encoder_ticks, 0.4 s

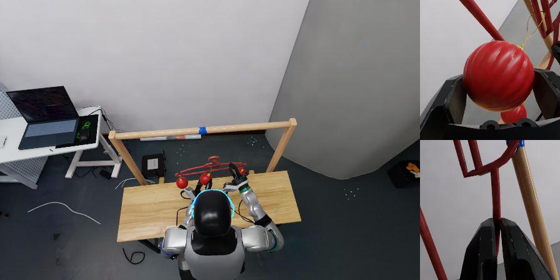R joints -14 -33 16 -33 -45 11 6, 326 -85 308, 87 45 22, -10 -28 95, 7. L joints -11 17 -34 1 -56 -31 -16, 298 30 215, 85 -39 35, -52 -58 63, 60. Camera -146 10 1238, 55 0 -83, -2 -100 -1
1884,1668,2225,1669,1541,2171,2112,7,1923,2247,1662,2064,1407,1690,1871,60

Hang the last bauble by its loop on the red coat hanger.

1881,1669,2226,1672,1538,2175,2113,0,1922,2247,1662,2067,1407,1690,1870,80
